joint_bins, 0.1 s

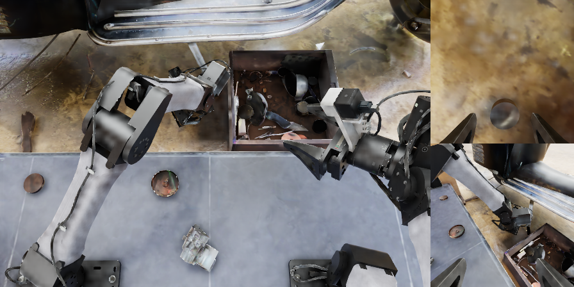R joints -13 48 37 -33 -60 -41, 238 -169 384, 54 77 -35, 82 -58 -1, 78. L joints -33 152 102 -28 -23 -61, 455 57 31, 36 23 -90, 51 -86 -2, 63. Camera 8 -16 884, 37 -1 -93, 0 -100 1

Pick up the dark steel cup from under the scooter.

128 128 128 128 128 128 215 128 129 128 128 128 128 174
